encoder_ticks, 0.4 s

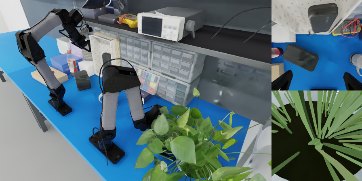R joints -35 98 19 44 46 23, 192 -506 40, 5 -90 -42, -99 -8 7, 92. L joints 11 77 99 -84 7 12, 281 267 310, 46 -2 -89, -4 -100 1, 92. Camera -250 -639 663, 62 54 -57, 66 -75 0
1651,3168,2265,2546,2569,2309,92,2177,2929,3174,1092,2129,2180,92

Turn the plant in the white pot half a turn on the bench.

1540,3210,2184,2850,2480,2177,92,2177,2929,3174,1092,2129,2180,92
